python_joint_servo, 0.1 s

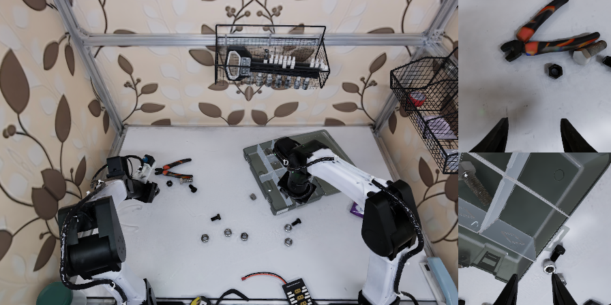R joints 30 112 92 -70 4 68, 325 -131 92, 3 -5 -100, -62 -79 2, 34. L joints 16 97 55 -21 19 32, 384 361 55, 52 -19 -83, -35 -94 0, 54. Camera -121 64 881, 63 2 -78, 1 -100 -1
right.servo_j([0.515, 1.950, 1.597, -1.215, 0.065, 1.183])
right.gripper.move(0.034)
left.servo_j([0.276, 1.687, 0.962, -0.363, 0.324, 0.559])
left.gripper.move(0.054)

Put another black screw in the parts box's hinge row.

right.servo_j([0.581, 1.819, 1.434, -1.178, 0.133, 1.505])
